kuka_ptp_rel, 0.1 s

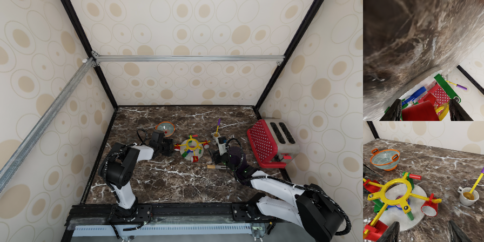R joints 32 64 19 22 4 5, 297 -129 135, 81 44 -39, 45 -89 -7, 60. L joints -21 102 43 13 26 -105, 358 88 46, 44 -63 -64, 79 -6 61, 57. Camera -120 66 885, 63 -2 -77, -2 -100 1

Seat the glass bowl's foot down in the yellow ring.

R: GRIP(60.0)
L: PTP_REL {A1 1.11, A2 -3.65, A3 0.22, A4 -4.79, A5 0.43, A6 1.13}
L: GRIP(57.5)
